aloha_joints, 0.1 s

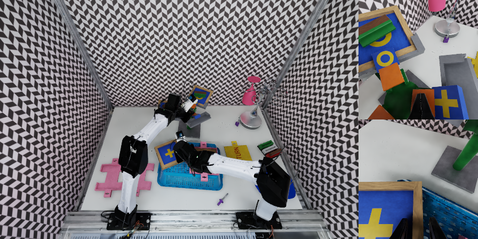R joints 58 102 70 -12 27 23, 316 61 141, 72 31 -63, 40 -92 1, 29. L joints -25 124 109 -23 25 19, 515 -13 195, 48 -69 -55, -83 -56 -2, 0. Camera -107 58 905, 63 1 -78, -1 -100 -1
[-0.432, 2.156, 1.911, -0.394, 0.433, 0.328, 0.00, 1.016, 1.775, 1.229, -0.218, 0.464, 0.399, 0.31]

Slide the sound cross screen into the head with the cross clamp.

[-0.435, 2.164, 1.906, -0.406, 0.432, 0.322, 0.00, 1.015, 1.775, 1.229, -0.216, 0.462, 0.399, 0.00]
